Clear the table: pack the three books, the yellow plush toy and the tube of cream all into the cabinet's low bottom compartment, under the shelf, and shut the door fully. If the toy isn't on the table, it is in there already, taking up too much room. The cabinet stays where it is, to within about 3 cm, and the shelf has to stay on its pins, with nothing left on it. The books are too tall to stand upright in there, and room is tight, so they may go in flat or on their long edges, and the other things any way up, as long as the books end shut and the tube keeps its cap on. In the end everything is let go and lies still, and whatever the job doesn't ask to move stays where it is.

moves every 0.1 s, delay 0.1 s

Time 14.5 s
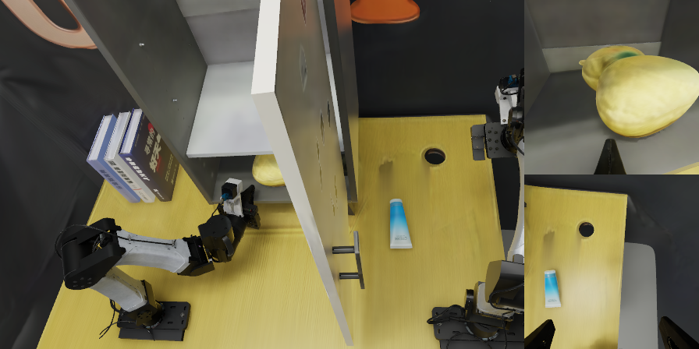C555 R581703383503590544600500493095 L442733399533512594594500467000

L482499541500490501500
L482501541500482502500
L487499541500479502500
L487499542500477502500
L496499537500485501500
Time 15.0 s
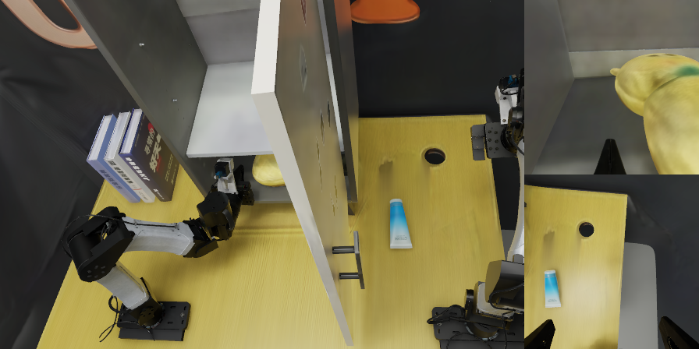C555 R581703383503590544600500493095 L435733415513511598599501487000

L508500532500494501500
L524500522500508501500
L536499515500518501500
L543500510500525502500
L548499508500528502500
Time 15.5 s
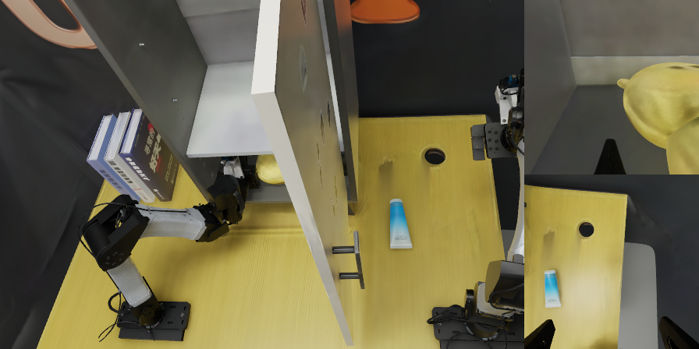C555 R581703383503590544600500493095 L440733423516511598599500484000

L549499507500529501500
L549499506500529501500
L546500507500525501500
L544501508500522501500
L541502510500517502500
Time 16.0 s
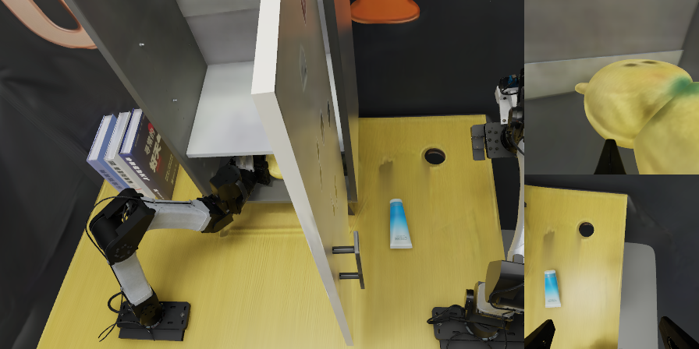C555 R581703383503590544600500493095 L454733427542512590591499458000

L537503511500512503500
L535504512500510503500
L533505511499509503500
L533503511500508502500
L533500512501507501500
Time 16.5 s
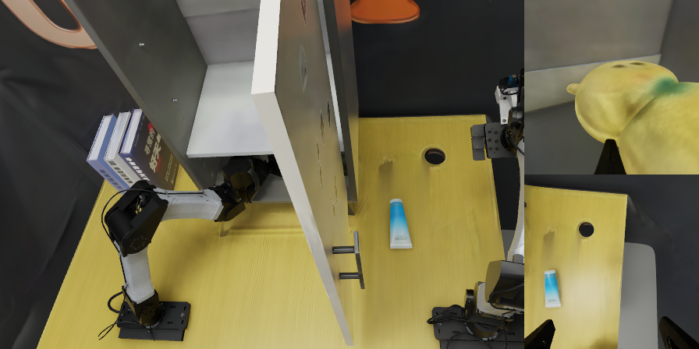C555 R581703383503590544600500493095 L465733432550512586587499450000

L516497498502505500500
L499494485503503499500
L480495470
L469491458
L465483450503500498500
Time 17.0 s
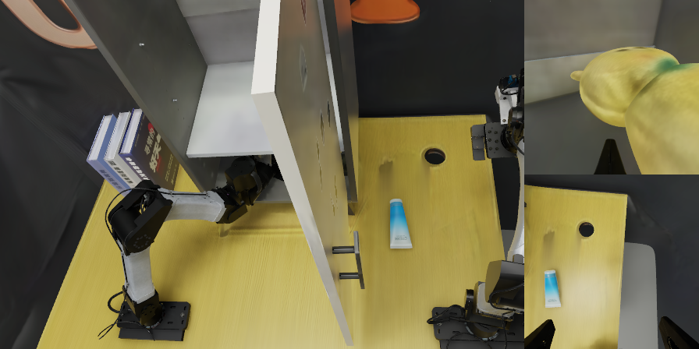C555 R581703383503590544600500493095 L462736425552514584585499448000

L465484448503500498500
L463487448503499498500
L462490450502499499500
L462493451
L463494453501499499500
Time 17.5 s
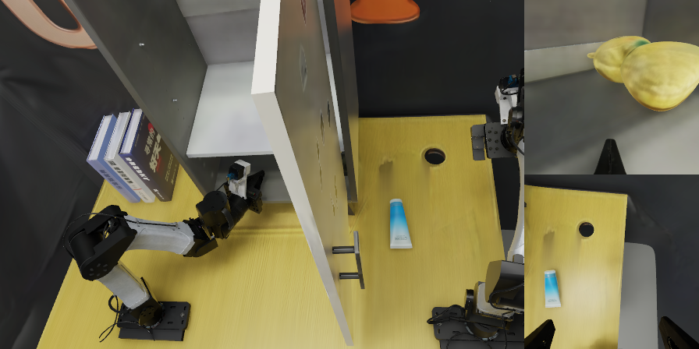C555 R581703383503590544600500493095 L446735402552514584585501447000

L468496459
L473497465501499500500
L481497472501500500500
L487497475500502500500
L493499485
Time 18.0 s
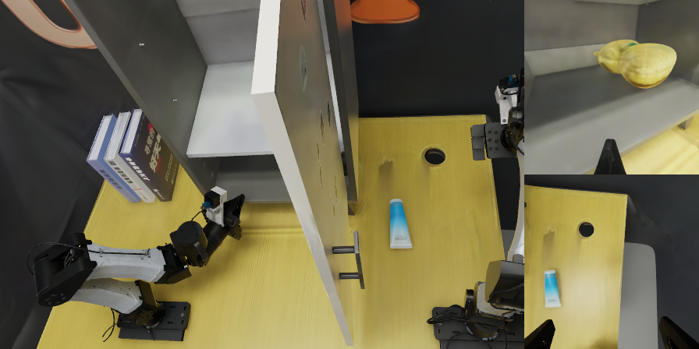C555 R581703383503590544600500493095 L436732387554511584584500446000

L497501493
L499505498
L501506499
L501505499
L501504499
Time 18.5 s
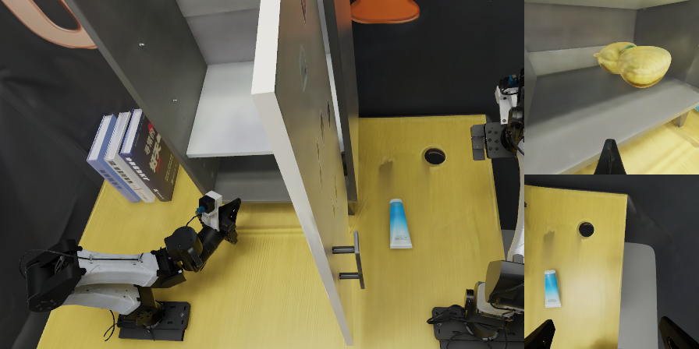C555 R581703383503590544600500493095 L435731386554510584584500446000

L501503499
L501502499
L502501499
L502500499
L502499499
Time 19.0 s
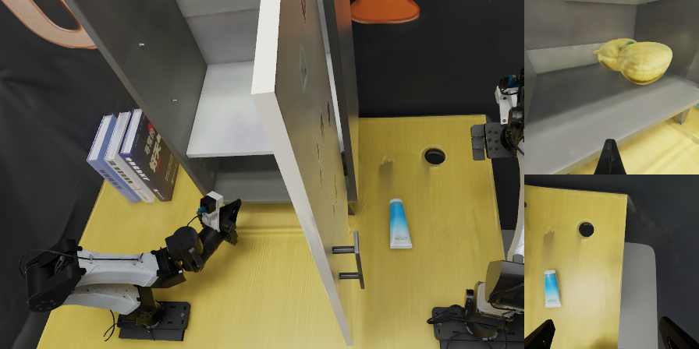C555 R581703383503590544600500493095 L435732385554512583584501445000

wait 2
L491504497497497504500
L481510495493494507500
L472505492491493508500
L466501492490492508500
L464498492489493509500
L464497492489493510500
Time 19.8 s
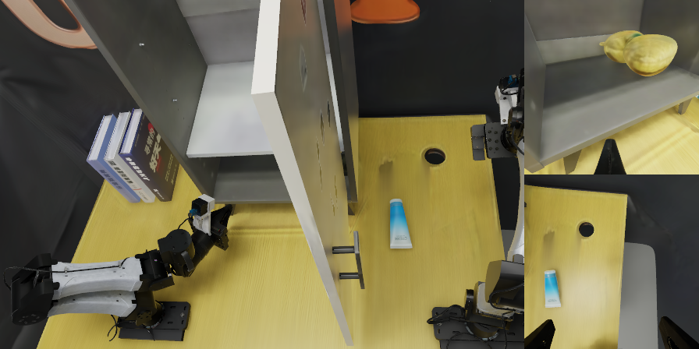C555 R581703383503590544600500493095 L427731381550521584586499449000

L461496494487494511500
L458496496486494513500
L452492502484493515500
L448490506482492516500
L444485512481491516540
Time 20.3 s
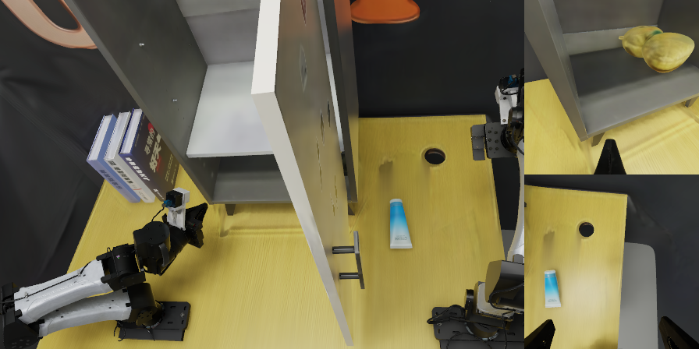C555 R581703383503590544600500493095 L412721382540535585591499458000

L444485515479491517540
L445483522478491516540
L450483526477492515517
L456485532476494513510
L461484535477496510500
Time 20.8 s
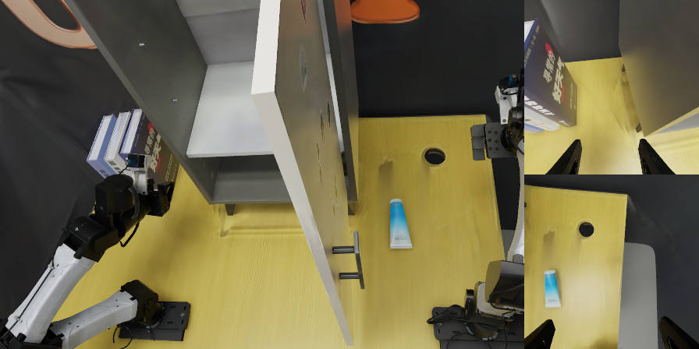C555 R581703383503590544600500493095 L388709396512559580598505481055

L465485537479498507500
L466486538480499504500
L468490536482500501500
L470491535484500499500
L475497531486501497500
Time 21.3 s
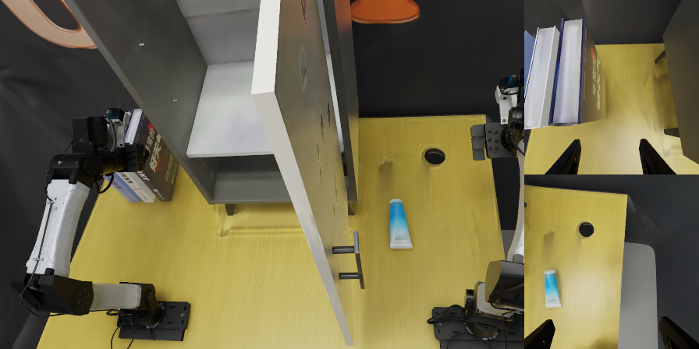C555 R581703383503590544600500493095 L372703417501578563599506490055

L477501528487501496500
L479502525490500496500
L480501524494499496500
L488500513496500498500
L494499504
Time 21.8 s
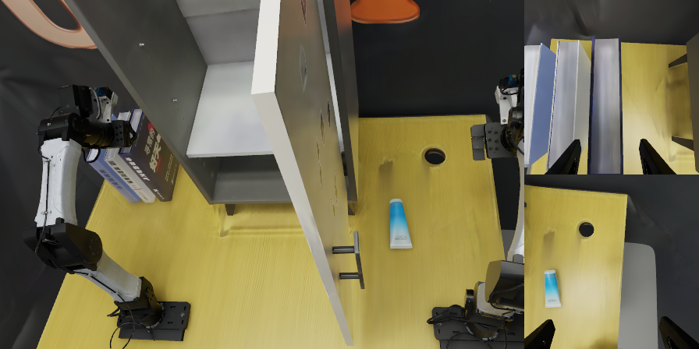C555 R581703383503590544600500493095 L363705430503584554600501494055

L499497498
L499496497
L499497498
L498498499
L498499500
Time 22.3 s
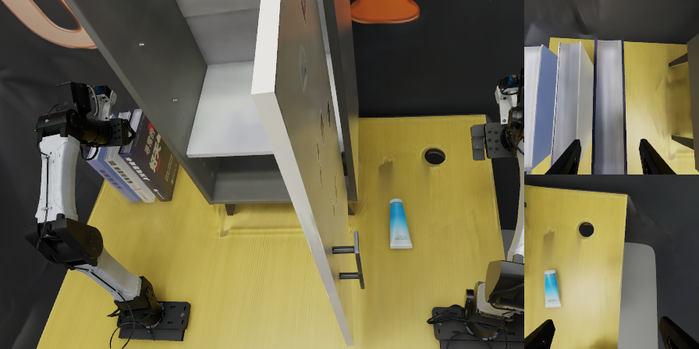C555 R581703383503590544600500493095 L363704429504585553600500492055

hold
hold
hold
hold
hold
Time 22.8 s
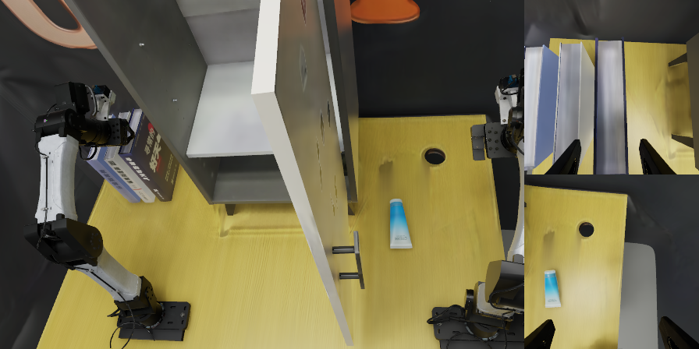C555 R581703383503590544600500493095 L362704429504585553600500492055

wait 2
L501507509503499500500
L502514519505499500500
L503522522504499500500
L504522522504499500500
L504521522504499500495
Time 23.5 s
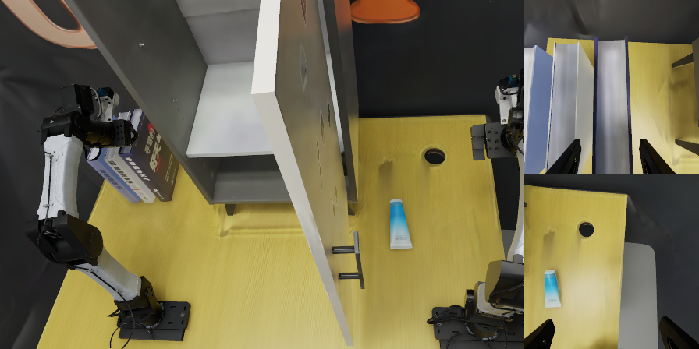C555 R581703383503590544600500493095 L362709433504584554600500492055

L504522521503499500495
L505524517501499500494
L506525513499500500500
L505518509
L504511506
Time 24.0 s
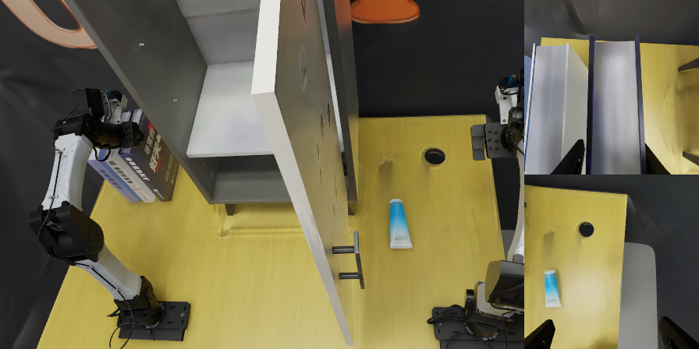C555 R581703383503590544600500493095 L362718437504585552600500492048

L504505504
L504504503
L504504502501499500460
L504504502500499500460
L503504501500499501464
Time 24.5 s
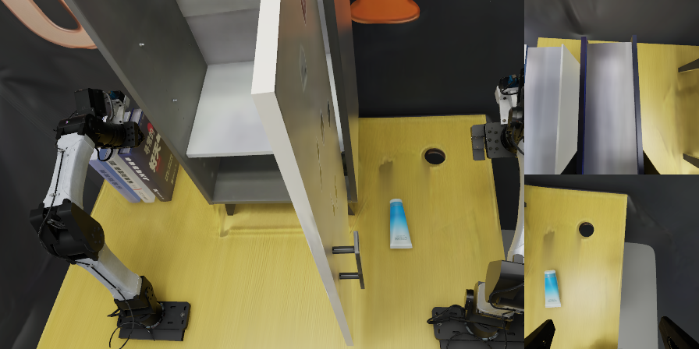C555 R581703383503590544600500493095 L363718438505585553600500492037

L501504501500499501464
L500503501500499500464
L500503501
L501503501
L501503501
L501503501
L501503501
L501503501
L501503501
L501503501
L501503501
L501503501
L501503501
L501503501
L501503501
L504491491497500500490
L508479481494500500490
